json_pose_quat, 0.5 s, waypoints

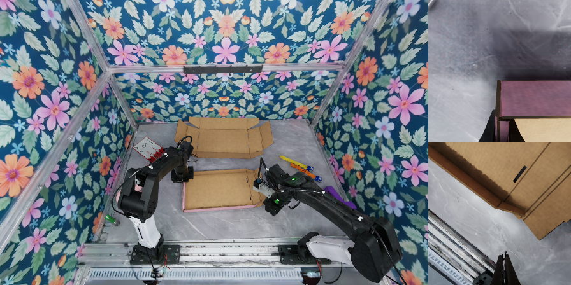R 161 -169 89, -5 23 -97, 66 -73 -20, 3. L 314 213 42, 1 0 -100, 8 -100 0, 11. Camera -107 50 910, 61 1 -79, 0 -100 -2
{"right": {"position": [0.161, -0.169, 0.089], "rotation": [0.116, -0.929, -0.351, -0.017], "gripper": 0.003}, "left": {"position": [0.314, 0.213, 0.042], "rotation": [0.002, -0.999, -0.041, -0.003], "gripper": 0.011}}

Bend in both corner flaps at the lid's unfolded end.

{"right": {"position": [0.172, -0.178, 0.104], "rotation": [0.086, -0.961, -0.262, -0.018], "gripper": 0.000}, "left": {"position": [0.318, 0.213, 0.032], "rotation": [-0.003, -0.999, -0.052, -0.003], "gripper": 0.000}}
